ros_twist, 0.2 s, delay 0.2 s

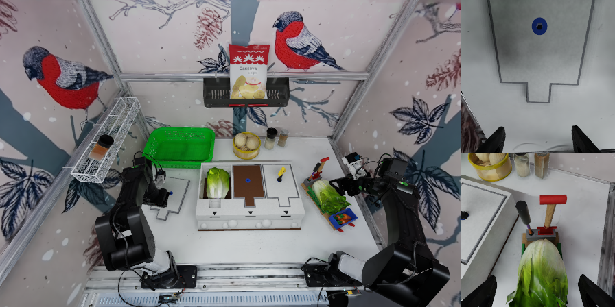R 303 -371 216, 66 25 -71, 34 -94 -1, 85. L 258 388 111, 5 3 -100, -15 -99 -4, 65. Camera -113 78 878, 65 -1 -76, -1 -100 0

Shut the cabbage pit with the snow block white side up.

right_twist: {linear: {x: 0.000, y: 0.000, z: 0.000}, angular: {x: 0.00, y: 0.00, z: 0.00}}
right_gripper: {position: 0.085}
left_twist: {linear: {x: -0.015, y: -0.008, z: -0.033}, angular: {x: -0.04, y: 0.05, z: 0.01}}
left_gripper: {position: 0.064}
